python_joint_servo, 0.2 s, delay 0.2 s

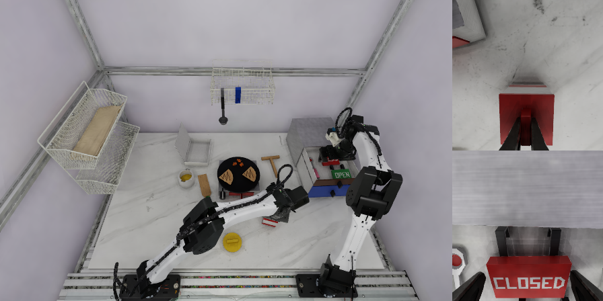R joints -17 124 117 -68 -6 -21, 466 -422 135, 27 3 -96, 10 -100 -1, 92. L joints -66 134 119 -63 -15 -49, 242 -142 71, 32 -7 -94, -27 -96 -2, 9. Camera -126 54 890, 65 -1 -76, 0 -100 1
right.servo_j([-0.289, 2.166, 2.036, -1.193, -0.105, -0.367])
right.gripper.move(0.092)
left.servo_j([-1.160, 2.337, 2.080, -1.106, -0.268, -0.858])
left.gripper.move(0.009)

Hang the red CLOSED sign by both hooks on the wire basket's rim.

right.servo_j([-0.288, 2.160, 2.033, -1.194, -0.102, -0.364])
left.servo_j([-1.174, 2.320, 2.032, -1.048, -0.271, -0.851])
left.gripper.move(0.001)
